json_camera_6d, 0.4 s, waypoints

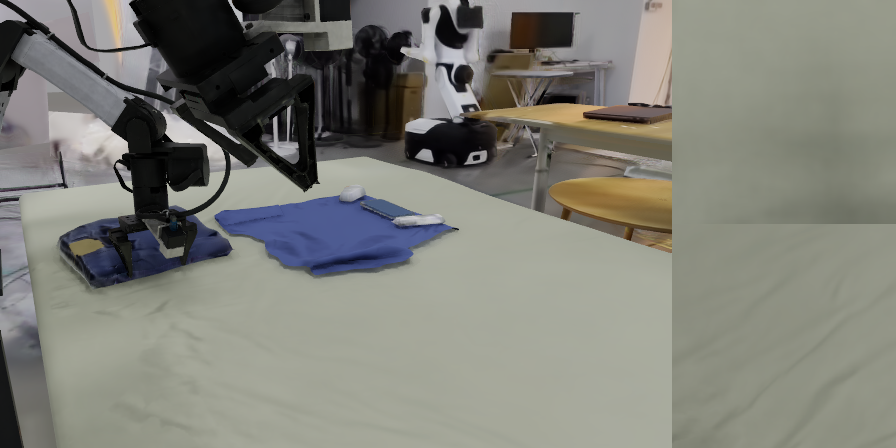R -50 -50 438, 43 75 51, 52 26 -81, 92. L -319 71 1012, -1 96 26, -80 15 -58, 92. Camera 402, 0 -95 -30
{"right": {"position": [-0.050, -0.050, 0.438], "rotation": [0.738, -0.613, 0.282, 0.523, 0.257, -0.813], "gripper": 0.092}, "left": {"position": [-0.319, 0.071, 1.012], "rotation": [0.598, 0.214, -0.773, -0.802, 0.154, -0.578], "gripper": 0.092}}

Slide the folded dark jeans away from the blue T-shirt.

{"right": {"position": [-0.050, -0.050, 0.438], "rotation": [0.738, -0.613, 0.282, 0.523, 0.257, -0.813], "gripper": 0.092}, "left": {"position": [-0.329, 0.066, 1.021], "rotation": [0.603, 0.244, -0.759, -0.798, 0.168, -0.579], "gripper": 0.092}}
